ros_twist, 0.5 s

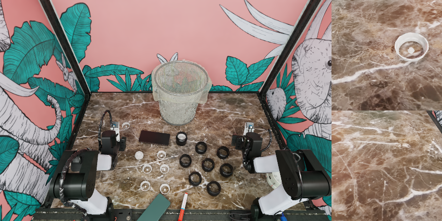R 373 -344 68, 85 -27 -46, -23 -96 15, 91. L 372 323 55, 83 10 -55, 2 -99 -14, 60. Camera -141 64 890, 64 0 -77, 1 -100 0

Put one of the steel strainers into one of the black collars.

right_twist: {linear: {x: 0.000, y: 0.000, z: 0.000}, angular: {x: 0.00, y: 0.00, z: 0.00}}
right_gripper: {position: 0.091}
left_twist: {linear: {x: -0.118, y: -0.148, z: 0.015}, angular: {x: -0.03, y: 1.03, z: -0.38}}
left_gripper: {position: 0.060}
